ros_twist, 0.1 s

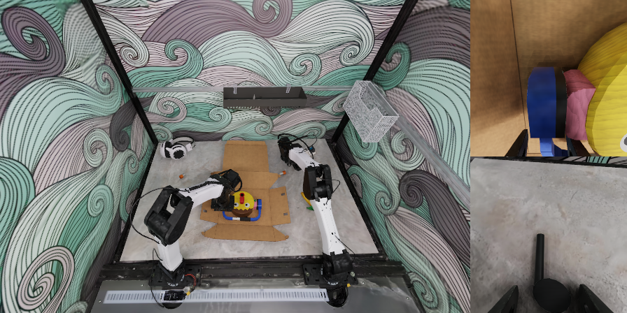R 562 -333 16, 27 -72 -64, -96 -28 -10, 56. L 268 120 35, 6 -1 -100, -5 -100 0, 35. Camera -128 62 890, 65 0 -76, -1 -100 -1

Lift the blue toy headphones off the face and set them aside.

right_twist: {linear: {x: 0.000, y: 0.000, z: 0.000}, angular: {x: 0.00, y: 0.00, z: 0.00}}
right_gripper: {position: 0.056}
left_twist: {linear: {x: 0.000, y: 0.000, z: 0.000}, angular: {x: 0.00, y: 0.00, z: 0.00}}
left_gripper: {position: 0.034}
